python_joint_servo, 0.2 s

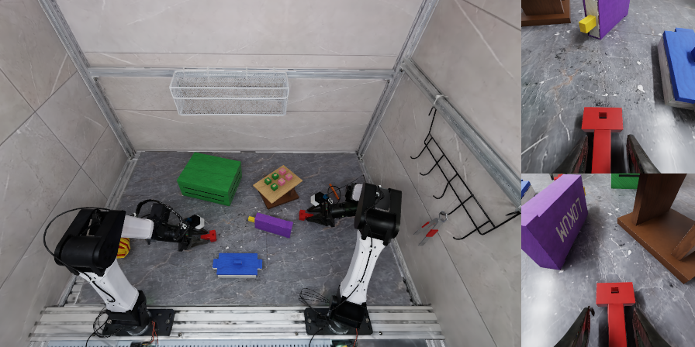R joints -17 126 76 -55 -59 -107, 368 -269 28, 13 86 -50, 99 -16 -1, 37. L joints -4 101 34 -4 57 65, 276 144 22, 14 -85 -50, -99 -17 2, 35. Camera -138 -54 877, 65 -1 -76, -1 -100 1
right.servo_j([-0.293, 2.197, 1.326, -0.966, -1.028, -1.861])
right.gripper.move(0.037)
left.servo_j([-0.063, 1.765, 0.602, -0.067, 0.993, 1.143])
left.gripper.move(0.035)

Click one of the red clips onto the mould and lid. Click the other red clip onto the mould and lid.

right.servo_j([-0.288, 2.242, 1.359, -0.964, -1.019, -1.894])
right.gripper.move(0.036)
left.servo_j([-0.063, 1.801, 0.591, -0.001, 0.991, 1.144])
